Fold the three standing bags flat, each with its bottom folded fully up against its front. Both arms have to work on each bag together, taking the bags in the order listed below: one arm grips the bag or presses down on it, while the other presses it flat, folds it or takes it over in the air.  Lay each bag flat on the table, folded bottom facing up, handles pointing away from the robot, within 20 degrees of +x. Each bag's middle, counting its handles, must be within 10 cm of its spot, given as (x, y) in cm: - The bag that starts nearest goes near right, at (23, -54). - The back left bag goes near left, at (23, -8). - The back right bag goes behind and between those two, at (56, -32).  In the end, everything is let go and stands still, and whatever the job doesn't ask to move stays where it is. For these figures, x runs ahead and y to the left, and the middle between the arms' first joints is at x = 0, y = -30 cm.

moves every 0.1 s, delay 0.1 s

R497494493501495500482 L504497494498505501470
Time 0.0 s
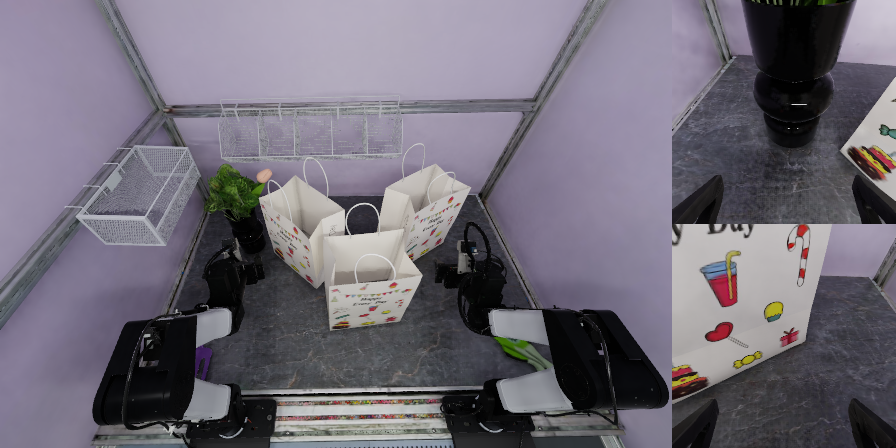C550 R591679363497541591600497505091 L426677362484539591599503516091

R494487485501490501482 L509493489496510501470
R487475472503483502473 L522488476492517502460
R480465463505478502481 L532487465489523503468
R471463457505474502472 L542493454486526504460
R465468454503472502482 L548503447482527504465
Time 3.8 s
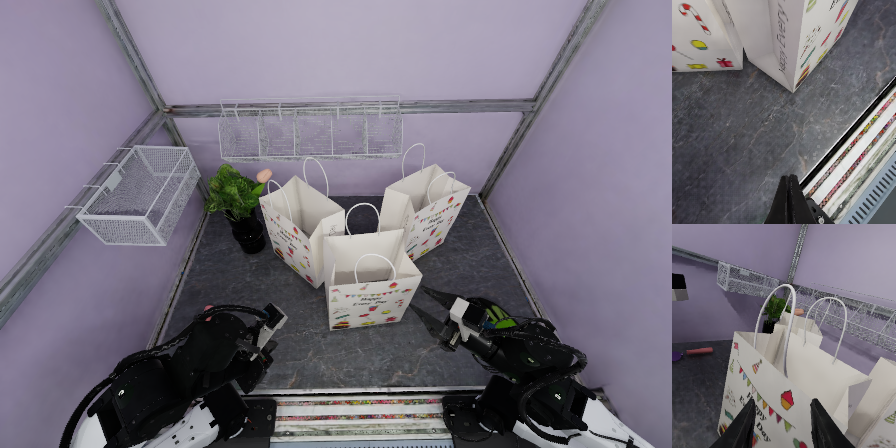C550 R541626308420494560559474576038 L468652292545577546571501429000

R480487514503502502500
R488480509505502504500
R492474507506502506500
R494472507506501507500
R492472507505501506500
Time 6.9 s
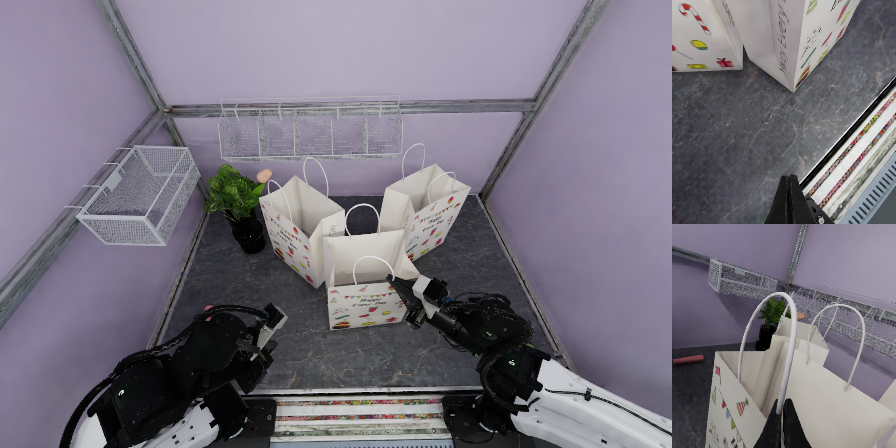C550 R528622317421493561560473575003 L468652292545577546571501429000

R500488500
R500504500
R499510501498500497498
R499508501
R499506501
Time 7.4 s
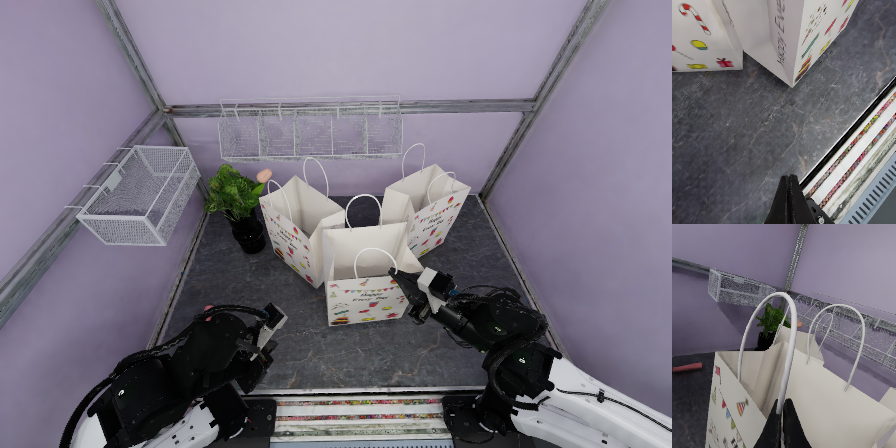C550 R529616317421492561561473575003 L468652292545577546571501429000

R499505501
R499504501
R499504501
R499504500
R500503500
R500503500
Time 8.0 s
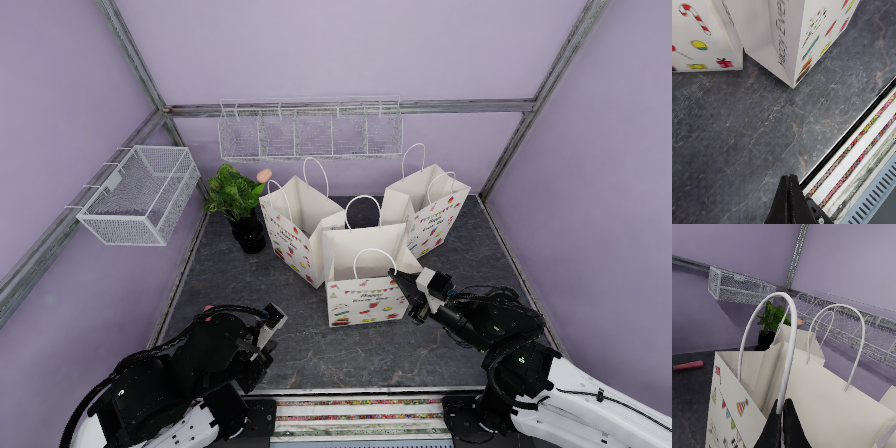C550 R528617317421493561560473575003 L468652292545577546571501429000

R500502500
R500502500
R500502500
R500502500
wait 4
R508496498498502500498 L501501500501501499500
R516490496497504500498 L502502501501502499500
R531481494494508500498 L507508503502505498500
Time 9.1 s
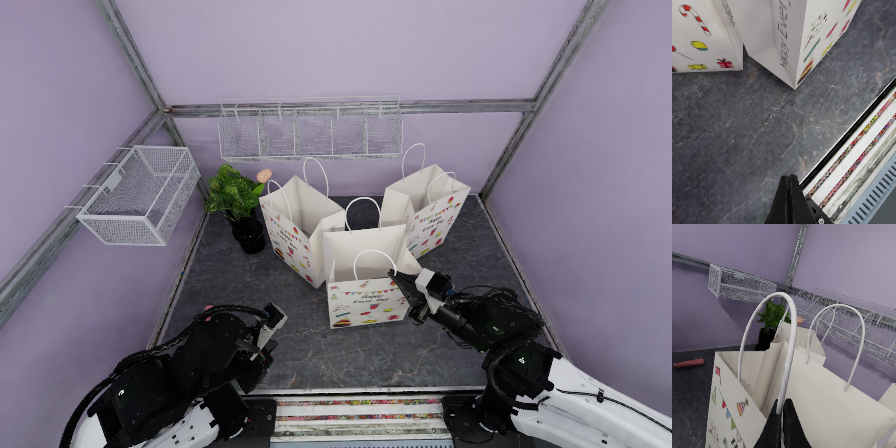C550 R529618317421495561560473575003 L468652293545577546571501429000

R542471493491511501498 L512514505502507497500
R550468497486514502498 L526526505502509496500
R555475503481516501498 L538531505503511495500
R552490511474516500498 L555534502505511494500
R547503515470515499498 L564533503505507493500
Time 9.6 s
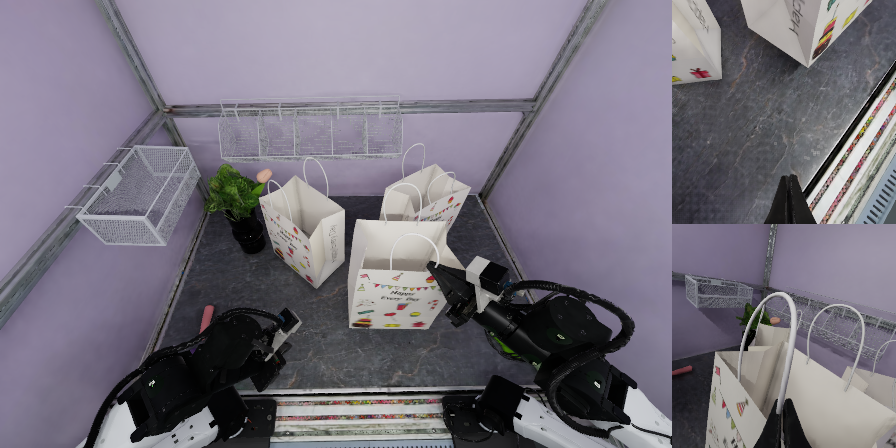C550 R547604315432497573572482567003 L476661293552575540561500421000

R538512515467510501498 L570529502506503493500
R530516515467507504498 L571523503506499491500
R523521516466504507498 L573515501507497489500
R519522516467502509498 L575510498507497487500
R516526517468501511498 L571506496507498487500
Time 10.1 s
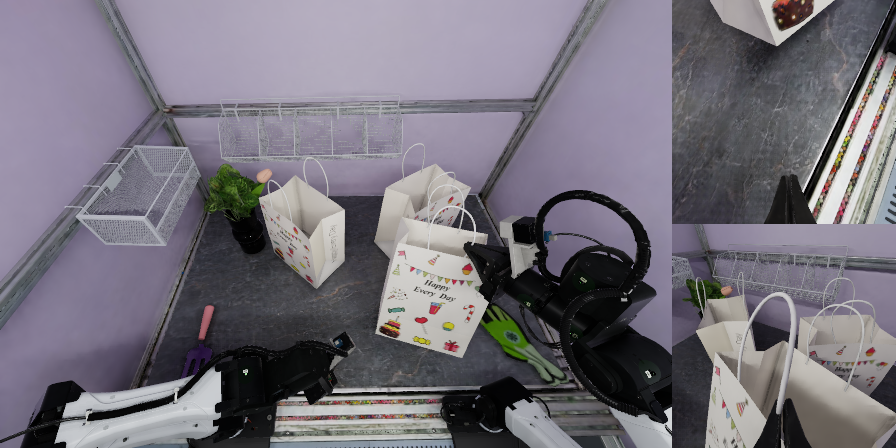C550 R565605325450522584586502551003 L500675289557575533549501413000

R515529518470501513498 L567502496506499487500
R512536518471501514498 L562492499506499485500
R511539519472501514498 L558488500505500485500
R507537517476501514498 L543488503505500488500
R506534515479501513498 L531490505504501491500
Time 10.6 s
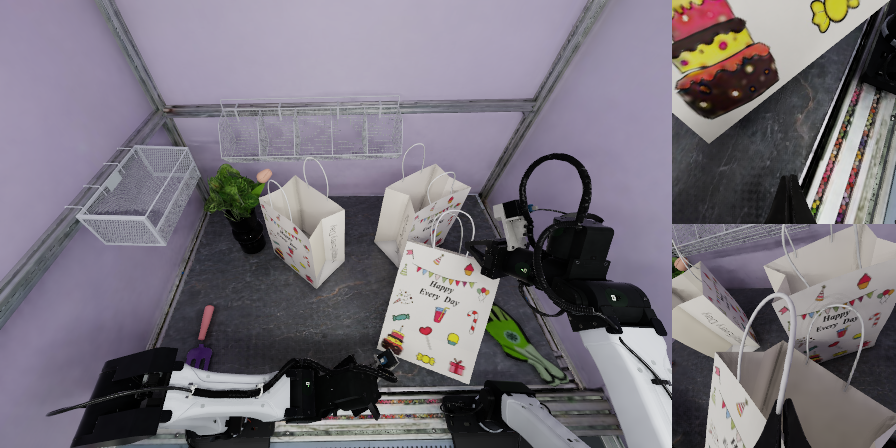C550 R576624339454553571588533533003 L527682284564569533544501410000

R502527508485500510498 L519491506504501493500
R501524505488500508498 L512493506503501495500
R498515501492499506498 L507495504503501497500
R497509499495499505498 L504497503
R497504498497499503498 L502498503
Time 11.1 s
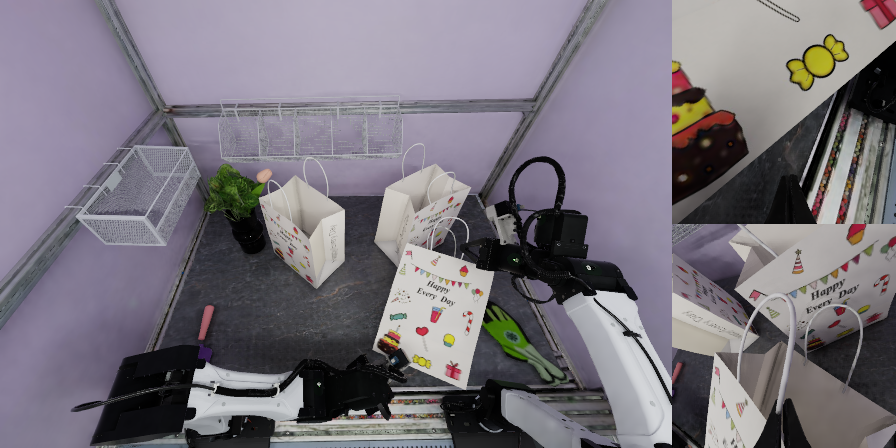C550 R578634344451559563586545524003 L533681285569564533543500410000

R498502498497499503498 L501499503
R498501498498499503498 L500499503
R498501498498499503498 L500500502
R498501498498499502498 L500500502
R498500498 L499500502
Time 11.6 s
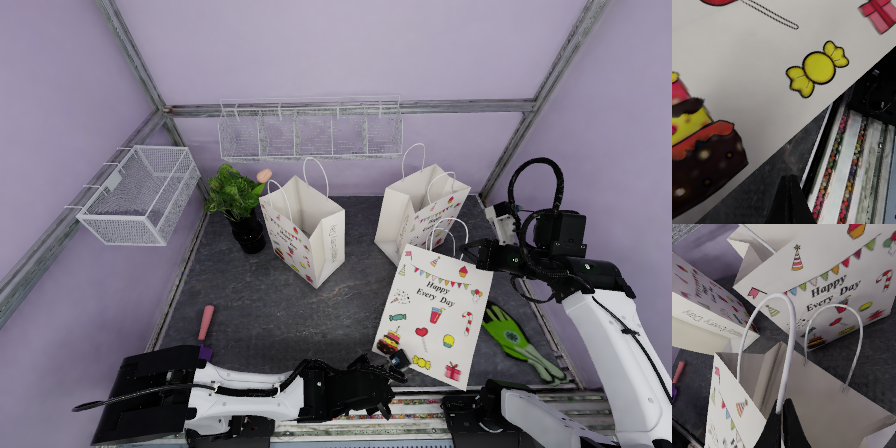C550 R578635343450560562585547524003 L534680285570563533542501409000

L499500502
hold
R500498500
R500497501
R500497501
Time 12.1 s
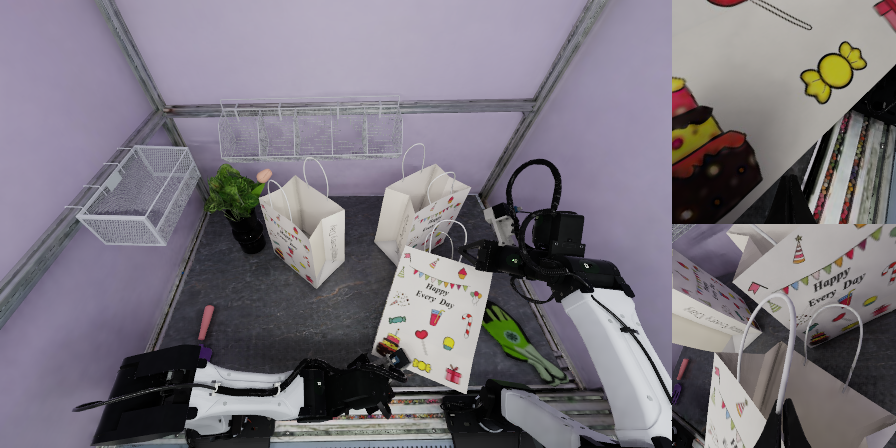C550 R577635343448560561584548523003 L534680286570563534543501410000

R500497501
R503504506500500501498 L501489501500499501500
R505511511498499501498 L503478502499499502500
R507519515497498502498 L508475507499498503500
R508523518497497502498 L509478510498497503500
R507526518498495501498 L509489511498496505500
R505530516497492501498 L511496512497495506500
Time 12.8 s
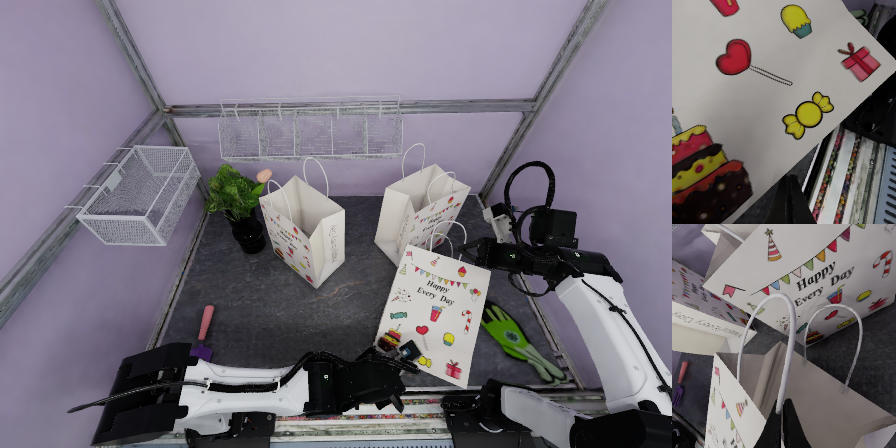C550 R580641348447562558583552519003 L538672288569563535544501410000

R503533514497490501498 L515501512497493506500
R503535512497489501498 L517503512497492504500
R501534509497488501498 L518505512498490504500
R500533508498488501498 L517507514498489504500
R499530506498487501498 L517506517498488504500
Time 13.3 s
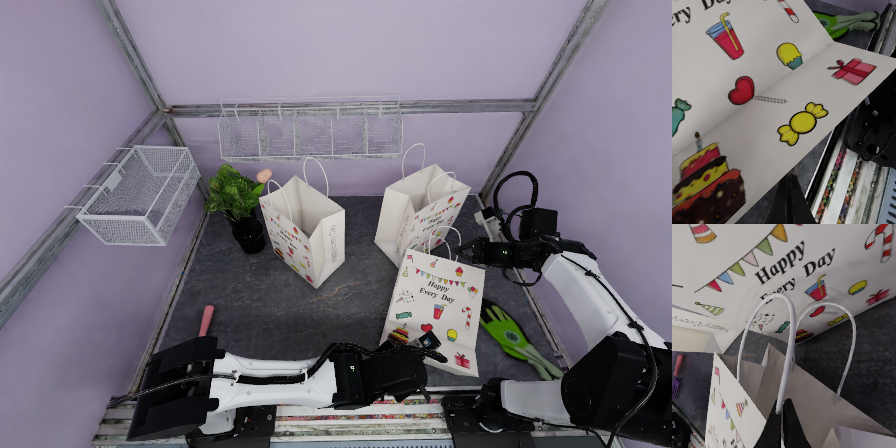C550 R584653354443565550580556520003 L546671290565567535547501412000

R499527505498487501498 L516504519498487504500
R498524504498487501498 L514506521499487504500
R498524502497487501498 L513508523499487505500
R497525500496487501498 L510514523498487505500
R497526499496488501498 L508518523498488506500
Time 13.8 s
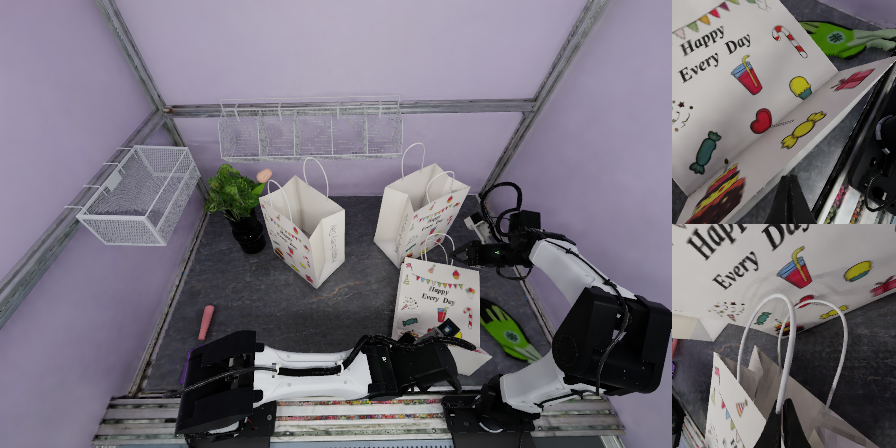C550 R585666358436567537577559526003 L557672296559569541557500418000

R496527497495489501498 L505523523498488506500
R495527496495489501498 L503526523498489506500
R496527496495490502498 L500528521498490506500
R495526496495491501498 L499529520498491506500
R495527496495492501498 L497531518498492506500
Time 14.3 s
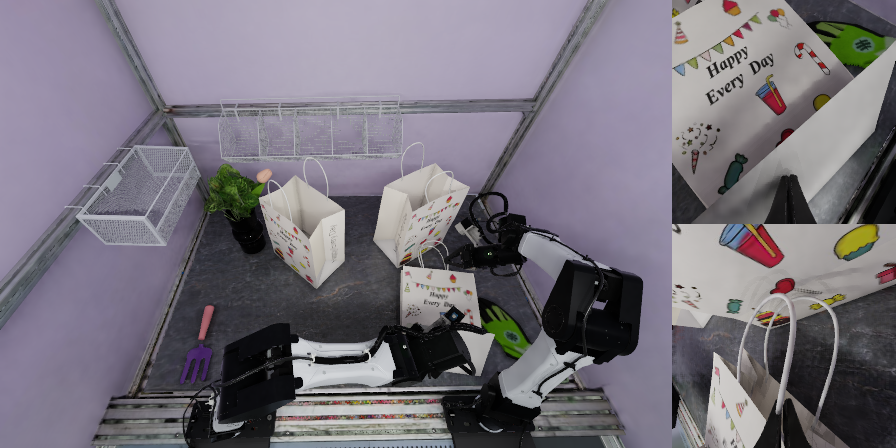C550 R585677360432569527573562529003 L562678304553572545565499424000

R495527497495493501498 L497532518498494506500
R496524497496495501498 L495532516497495506500
R497521497497496501498 L495531514497496505500
R497516497498497501498 L495526509497498505500
R496514496499497501498 L496522504497499504500
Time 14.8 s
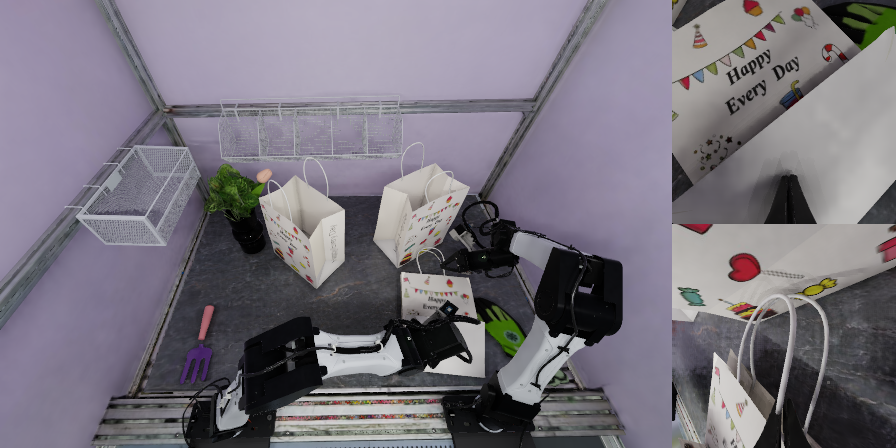C550 R585686361431569521572564527003 L563687310547575547569501428000

R496513496499497501498 L496520501497499504500
R496514495 L497520499497500503500
R496514495 L497521499497500503500
R496514495 L497523498497500503500
R496512495 L496522498497500502500
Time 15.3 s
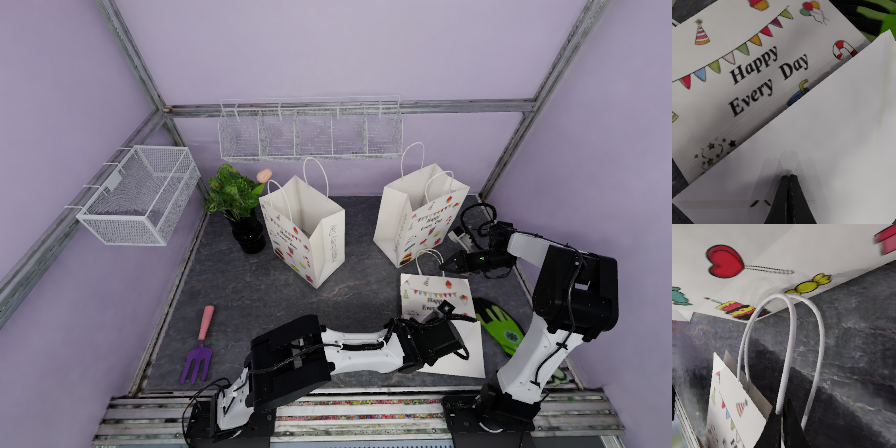C550 R585689361430569520572565527003 L563691312546576547570502429000

R496511495 L495522497497500502500
R496510495 L494520496497500503500
R496509494 L493521496497500504500
R496509494 L492520496497500504500
R496509494 L492519496497500504500
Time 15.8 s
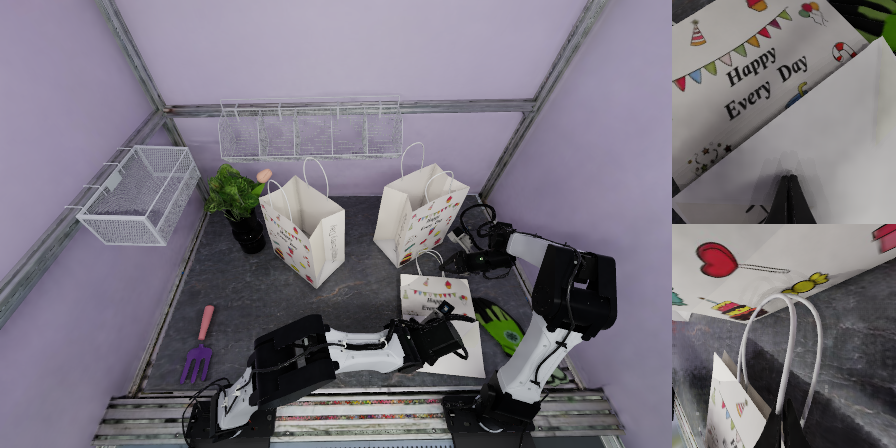C550 R585689361430569519572565526003 L563692312547575547570501429000

R496508495 L492518496497500504500
R497505497 L492517496497500504500
R498502499 L492516496498500504500
R498499501 L494511497498500503500
R498498501 L494509497498500503500
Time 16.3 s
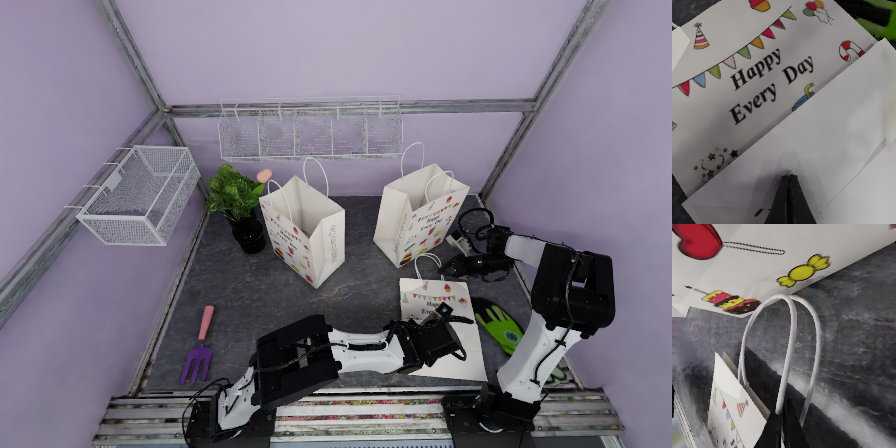C550 R584692360430569518571566526003 L563695312546576546570501429000

R498498501 L494509497498500503500
R498498501 L494509497498500503500
R499499501 L494509497499500503500
R499499500 L494508498499500504500
R499498501 L494508498499501504500
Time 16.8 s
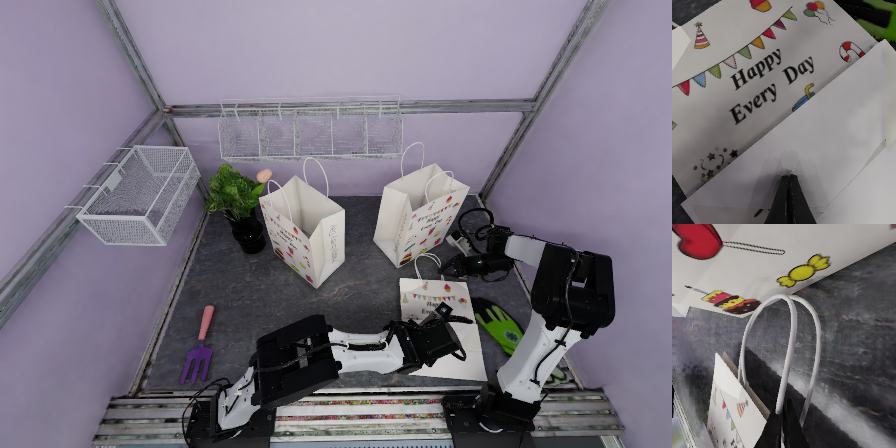C550 R584692360430569518571566526003 L563695312546576546571500429000

R499498500 L494508497499501504500
R499498500 L494508497499501504500
R499498500 L494508498499501504500
R499498500 L494508498499501504500
L494508498499500504500
L494508498499500504500
R499499500501500500528 L494508498499500504500
R499499500501500500528 L494508498499501504500
R500499499498502500519 L495507498499501503500
R503500497494505500500 L497504499
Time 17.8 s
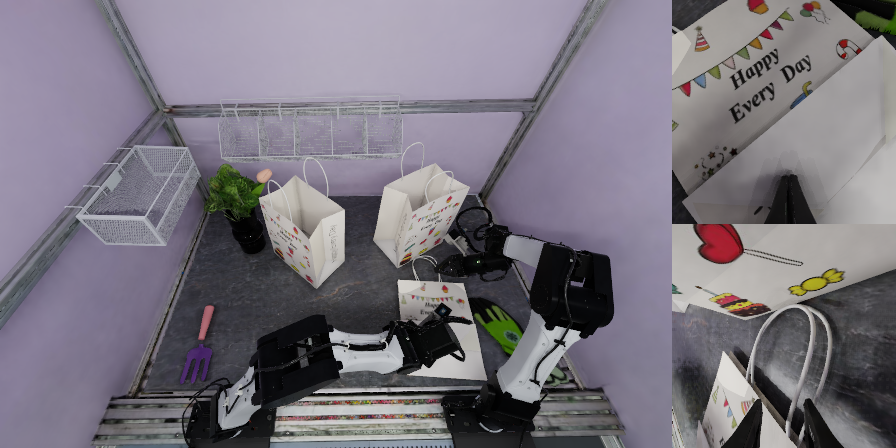C550 R583692361429568519569563535029 L562696311546576546570500429000

R504500496493506500500 L497504499
R504500496493505500500 L496504499
R504500496494504500500 L497505499
R503500497496503500500 L497506500
R508494500498502499500 L497507500
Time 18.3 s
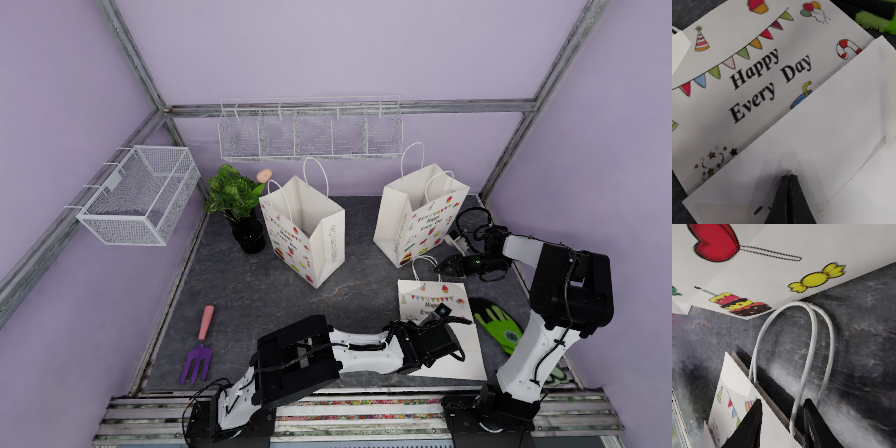C550 R583692360429568518569565531029 L562696311546576546570500429000

R513488503 L498508500
R522475507 L497508499
R530464512 L497508499
R531462511502498498515 L497508499
R528467505500497499515 L497508499
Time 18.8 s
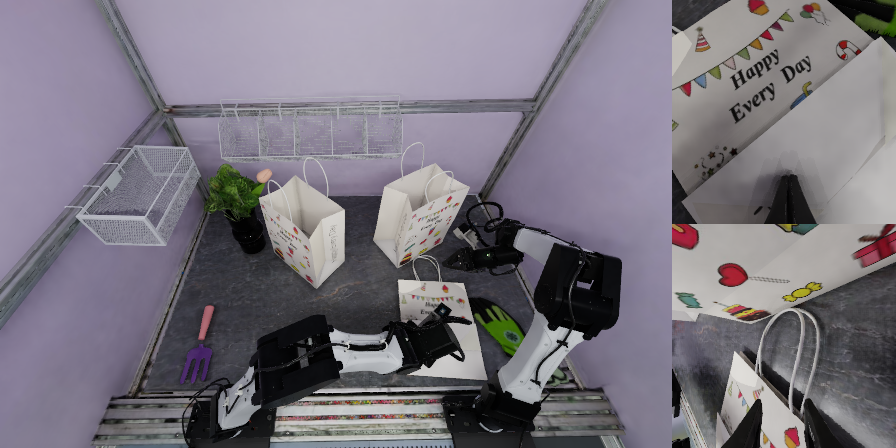C550 R590684363430568521571565527032 L563696312546576546570500429000

R518481498497497500513 L497495499
R511492495496496501506 L497483499
R506502494495496501500 L497459499
R505505497495497500500 L497436499
R499504495499495498500 L497432502504499496500
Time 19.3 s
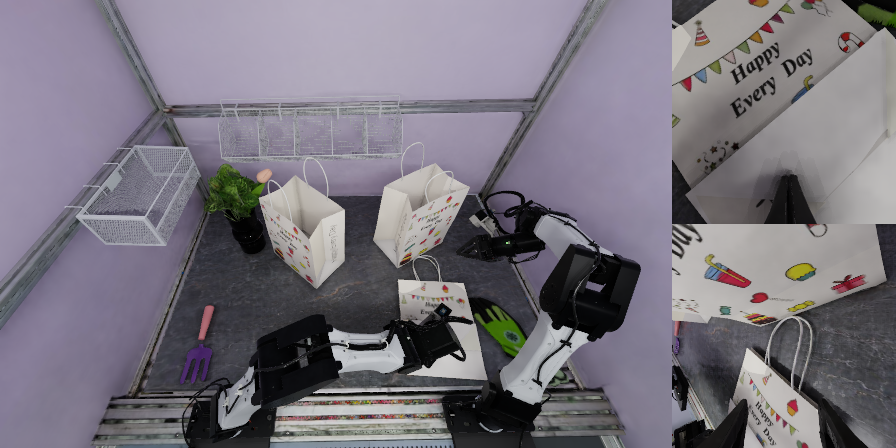C550 R596673364430568521571565529049 L561696311542580544570502429000

R492503492503493496500 L502429505510498486500
R479500482508489492500 L494427510518497476500
R468495472512486489500 L484428514523495471500
R457487466517483487484 L474422520527495467514
R454484465520482486484 L474409526530495462513
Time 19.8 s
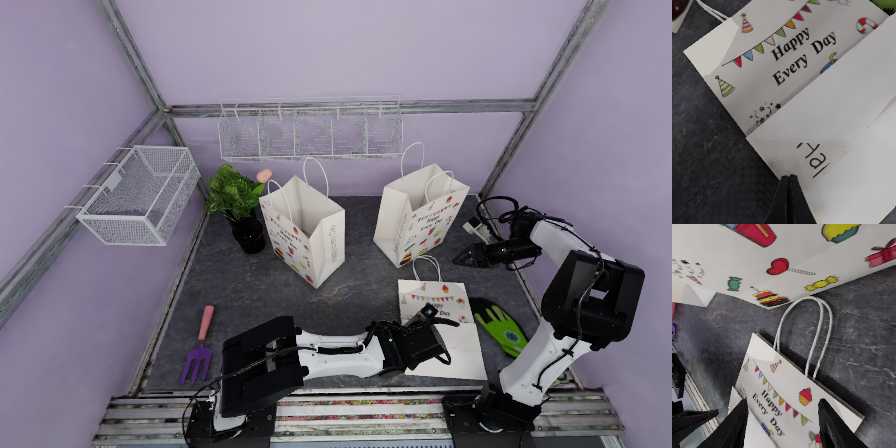C550 R589673356431571516571561536046 L547689309542577549571507429001

R455487463519483487474 L468402532530495460523
R456490462517485488482 L462400536529494460513
R457492462515486490474 L456403536528495462520
R457492461513488491483 L452406534527496465513
R457491462512489491500 L450410532525498467507
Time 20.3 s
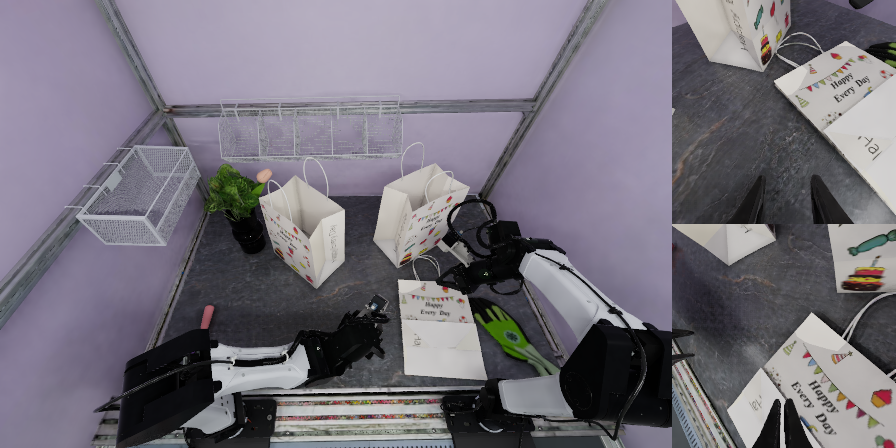C550 R568665335437576516566542563002 L523675318555551567576504435034

R457491462511490492500 L450412529524501469500
R458490462511491493500 L449416527524503471500
R459490463510492493500 L448419524524505474500
R461490465510494494500 L451423521523506477500
R462491469509495495500 L454426519523508479500
